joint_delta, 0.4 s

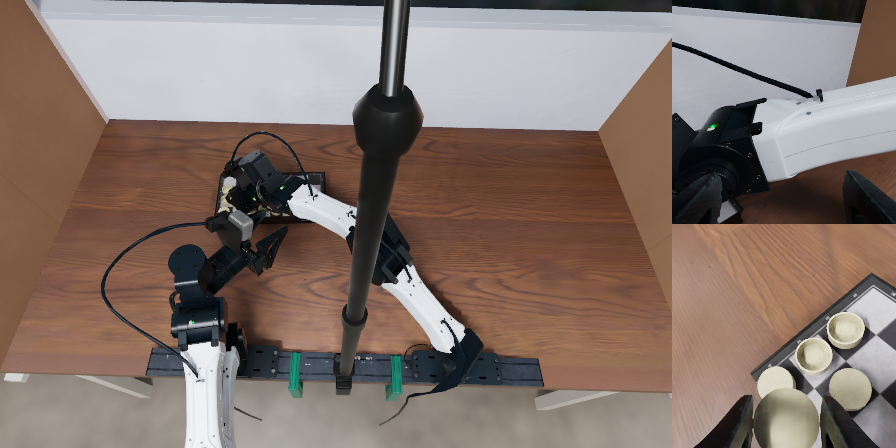R joints 52 147 128 -19 -12 10, 398 300 126, 33 73 -60, 79 -56 -25, 29. L joints 12 17 24 -8 50 -6, 203 156 320, 77 -63 -1, -63 -77 9, 58. Camera -196 21 996, 51 1 -86, 3 -100 1

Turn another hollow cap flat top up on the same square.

R523534531481592426495 L500500500500500500499
